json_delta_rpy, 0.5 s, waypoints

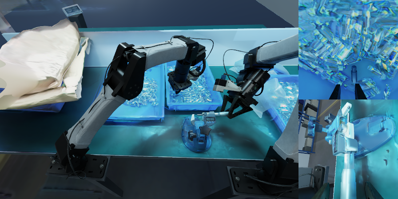R 210 -221 87, -58 58 -57, 74 9 -67, 49. L 366 -40 42, 12 5 -99, -83 -55 -13, 22. Camera -121 28 542, 64 9 -76, 9 -99 -4

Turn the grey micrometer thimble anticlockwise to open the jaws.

{"right": {"position": {"x": 2.6, "y": 3.4, "z": 2.1}, "rotation": {"roll": -0.5, "pitch": 1.1, "yaw": -0.6}, "grip": 0.52}, "left": {"position": {"x": -2.9, "y": -4.3, "z": -3.3}, "rotation": {"roll": -0.5, "pitch": 0.9, "yaw": -0.9}, "grip": 0.20}}
